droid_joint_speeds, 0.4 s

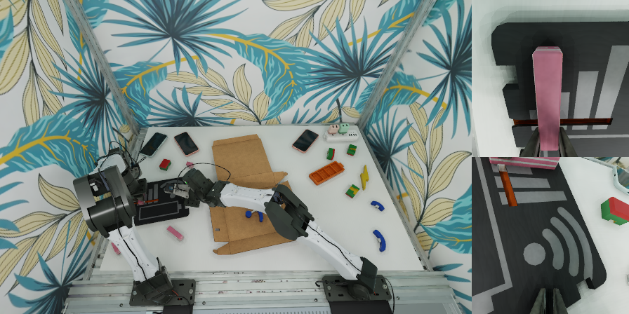R joints 59 153 126 -12 1 -31, 354 285 26, 39 66 -64, 91 -17 38, 6. L joints 25 112 78 -55 1 15, 326 453 37, 0 -1 -100, 17 -99 1, 16. Camera -128 65 859, 62 0 -78, -2 -100 -2

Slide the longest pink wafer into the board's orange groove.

[0.00, 0.01, 0.03, -0.02, 0.00, 0.00, 0.94, -0.01, 0.00, 0.00, 0.00, 0.00, 0.01, 0.96]
